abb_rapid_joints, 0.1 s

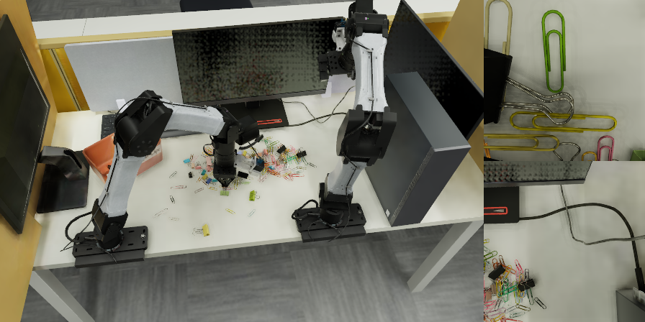R joints -13 76 97 -84 -5 -11, 270 -359 313, 47 -2 -88, -2 -100 1, 95. L joints -63 119 84 -56 0 37, 173 -25 19, -1 2 -100, -98 18 1, 31. Camera -559 16 977, 64 -8 -76, -12 -99 0
T_ROB_R: MoveAbsJ [-13.1,76.0,97.5,-84.2,-4.8,-11.4], vmax, fine, tool0;
T_ROB_R: g_MoveTo 94.6;
T_ROB_L: MoveAbsJ [-62.5,119.4,83.6,-55.9,0.1,37.2], vmax, fine, tool0;
T_ROB_L: g_MoveTo 30.8;

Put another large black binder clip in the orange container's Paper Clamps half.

T_ROB_L: MoveAbsJ [-60.2,111.6,87.6,-69.3,-0.5,36.8], vmax, fine, tool0;
T_ROB_L: g_MoveTo 20.2;
